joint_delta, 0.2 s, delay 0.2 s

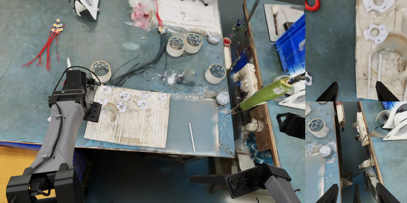R joints -30 39 51 -62 0 -2, 176 -407 215, 57 -31 -76, -48 -88 1, 60. L joints -8 111 83 -49 -1 15, 408 261 68, 21 -1 -98, -38 -92 -8, 61. Camera 141 162 755, 34 -21 -92, -27 -96 12

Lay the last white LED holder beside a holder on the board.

R500500500500500500499 L692605619441556796501
